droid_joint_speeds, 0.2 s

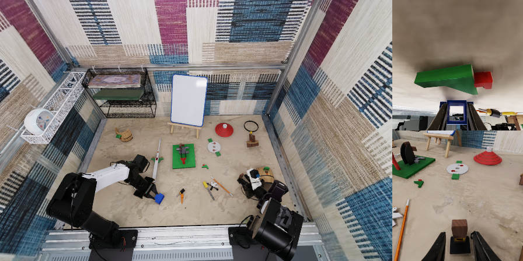R joints -36 70 4 26 -58 -36, 247 -310 51, 81 46 -36, 48 -87 -2, 30. L joints -20 92 45 -45 30 -81, 183 149 19, -23 -46 -86, 88 -47 1, 24. Camera -107 -65 902, 62 -1 -78, -2 -100 -1

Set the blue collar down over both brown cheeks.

[0.01, 0.02, -0.02, 0.07, 0.02, 0.01, 0.67, 0.00, -0.01, -0.01, 0.01, 0.00, -0.03, 1.00]
